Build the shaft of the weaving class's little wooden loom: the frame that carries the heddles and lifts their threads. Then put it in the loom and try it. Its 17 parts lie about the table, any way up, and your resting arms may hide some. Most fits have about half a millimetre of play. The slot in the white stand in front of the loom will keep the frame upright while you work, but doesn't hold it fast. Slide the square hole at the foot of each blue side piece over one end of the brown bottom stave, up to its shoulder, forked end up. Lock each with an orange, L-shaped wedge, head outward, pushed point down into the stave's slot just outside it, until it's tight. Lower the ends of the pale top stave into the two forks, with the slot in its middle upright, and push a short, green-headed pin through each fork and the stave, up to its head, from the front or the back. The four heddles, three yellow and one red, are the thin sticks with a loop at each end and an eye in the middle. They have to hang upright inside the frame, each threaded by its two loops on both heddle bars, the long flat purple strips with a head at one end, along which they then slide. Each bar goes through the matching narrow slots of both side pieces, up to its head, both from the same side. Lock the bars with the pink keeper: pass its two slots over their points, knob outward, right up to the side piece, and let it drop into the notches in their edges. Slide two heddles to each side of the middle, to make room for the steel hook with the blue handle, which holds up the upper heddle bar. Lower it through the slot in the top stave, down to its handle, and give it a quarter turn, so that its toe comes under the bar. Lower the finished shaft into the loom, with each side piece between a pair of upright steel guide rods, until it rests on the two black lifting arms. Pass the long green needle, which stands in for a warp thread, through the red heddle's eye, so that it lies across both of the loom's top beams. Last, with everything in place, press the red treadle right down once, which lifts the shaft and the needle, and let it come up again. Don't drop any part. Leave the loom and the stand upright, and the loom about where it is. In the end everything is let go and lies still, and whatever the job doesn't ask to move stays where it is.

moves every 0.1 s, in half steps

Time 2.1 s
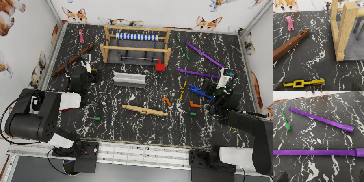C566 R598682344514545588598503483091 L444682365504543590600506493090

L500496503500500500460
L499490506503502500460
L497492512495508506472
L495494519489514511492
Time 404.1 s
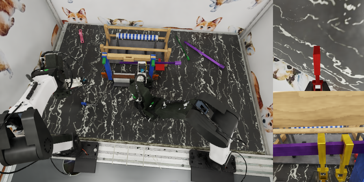C566 R506668353501517599600500499013 L412684332471593522531531410012

L500496497
hold
hold
hold
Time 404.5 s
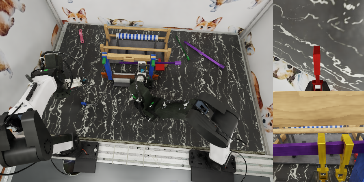C566 R506668353501517599600500499013 L412684332471593522531531410012

hold
L504506495499500498490
L509512488496502495490
R501504502500500500514 L517512489507496492490
R501504502500500500508 L524514492514490489490
R499506496499500498506 L531516491523486484490
R497508490 L538516496531482481490
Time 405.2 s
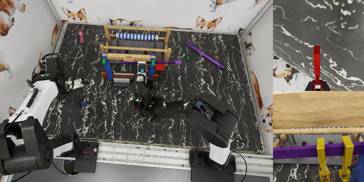C566 R506668353501517599600500499020 L414684330472592528536537414012

R498506481499502498500 L543516500536480477490
R502504476 L548516503540478474490
R502502463 L549512508544476476490
R504500456497504500500 L549510510547476476490
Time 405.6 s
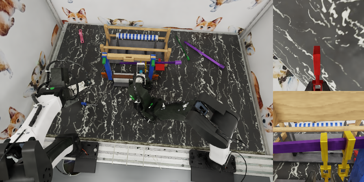C566 R505669351501518598600499499020 L421685328477588542547548426012

R511484443494496495518 L558500519550478476490
R520462434490490490518 L561494526553480477490
R541438445486486485511 L572484530553484477490
R556430461484484479500 L575478531551486478490
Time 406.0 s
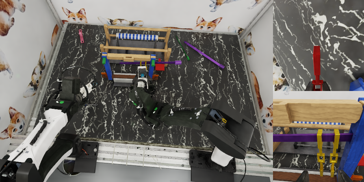C566 R508662343498522598600495504038 L433685330484578560555558439012

R553454477483484478500 L558478529542486480490
R550482476480484475500 L556474527541486478490
R547502476479484473500 L560470522540488477490
R542510472480484475500 L560470519538490478490
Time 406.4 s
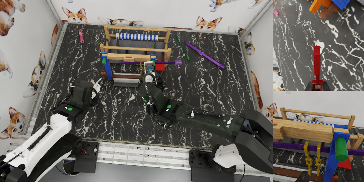C566 R515654340493528596599488510038 L445681332491568573561562450012

R552502472479484473500 L565470518539490472490
R566498474478484472500 L566472520538486468490
R554504478482488476500 L545480516530488474490
R564516481479490473500 L543478520531486468490
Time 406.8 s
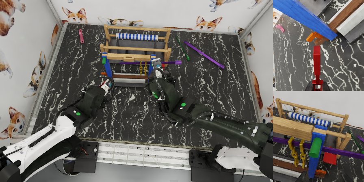C566 R523651339492536593597480516038 L456678333499557582568560458012

R571530483474488467500 L544472521535484463490
R586540484471490462500 L550472522535484460490
R596538484471490462500 L550470522535484457490
R576538481474490467500 L533470523531482461490
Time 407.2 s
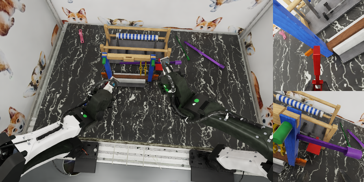C566 R536653339497547588592467520038 L465675335504547588578554468012

R572546479471490466500 L527472522529482459490
R575548480470490465500 L523474523528482458490
R571544480471490469500 L520480520526484462490
R577542478472492471500 L518482519526484462490
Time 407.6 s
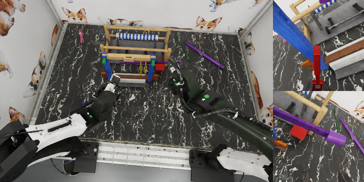C566 R548658339504558582586457526038 L469673338505537593588543478012

R579544474471490472500 L515480519527484459490
R570542473470490475500 L511482517525484460490
R575544470469490476500 L509480515525486460490
R573546466466490476500 L508480514525486458490
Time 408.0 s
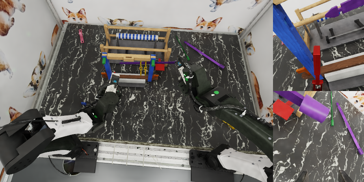C566 R560663338511567573580450533038 L472673340504528596594530487012

R567542466468490479500 L506482511523486462490
R572542462467490480500 L503482510524486459490
R572540459465490481500 L502482509524486456490
R566536461468490485500 L498484507522488460490
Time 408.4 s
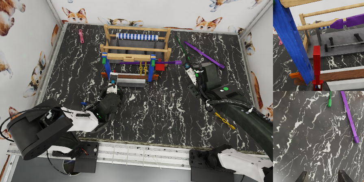C566 R573668335518576562575448541038 L474672342503519598599515494012

R565536457465490487500 L498482514520492467490
R565536457461488489500 L501476524518494471490
R559534459464488490500 L501478527516496478490
R556532454464488493500 L502480522512496483490
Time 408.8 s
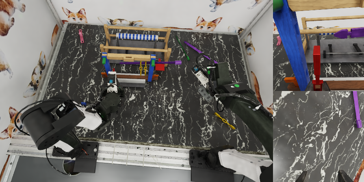C566 R585673330523584549572451549038 L475671345502513599600505498012

R552536447462486497500 L503484513509500488490
R551534445462488499500 L502490506507500492490
R552534437460488503500 L501494504504502495490
R547534430459486506500 L500496503504500495490
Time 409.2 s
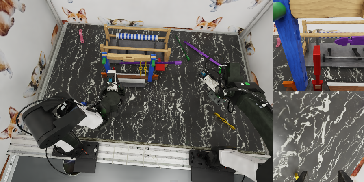C566 R596677323524590535571459557038 L475670345502511599600502498012

R540532431461486508500 L500498503
R534532423460486513500 L500498503
R529532417459484519500 L500498503
R524526420463486521500 L500498503
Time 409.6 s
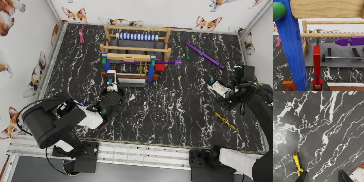C566 R605681313520596519572473564038 L476670345502511599600501498012

R514526421467486523500
R503524429473486524500
R497524434476486524500
R492526438478488524500
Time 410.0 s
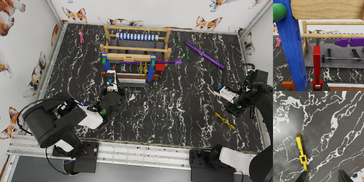C566 R610683306513599510572484568038 L476669346502511599600500498012

R487524447480490520500
R482524451484492518500
R479526453485494517500
R479526453485496517500
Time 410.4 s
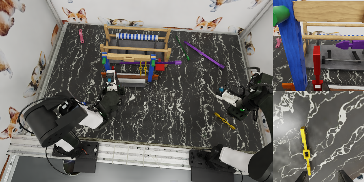C566 R611685302509599507571489569038 L475669346501509600600499499012

R481524456485498517500
R482522458487498515500
R481524456487498515500
R478522459487498515500
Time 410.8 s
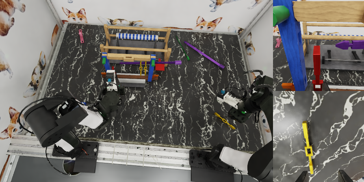C566 R612686300506600505572492569038 L475669346501509600600499499012

R476518466488496514500
R475516471490496513500
R475514471490496513500
R475514471490498513500
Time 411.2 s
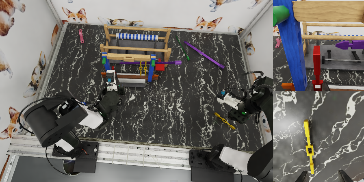C566 R613686299506600505571493570038 L475669346502509600600499499012

R475514471490498513500
R475514471489498511500
R475514471489498511500
R475514471489498511500
R475514471489500511500
R475514471489500511500
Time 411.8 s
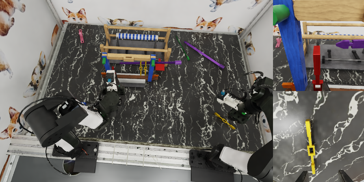C566 R612687299505600504571494570038 L475669346501510600600499499012

R478512474490500510500
R482510481493500508500
R482510481495500509500
R484508482495500509500
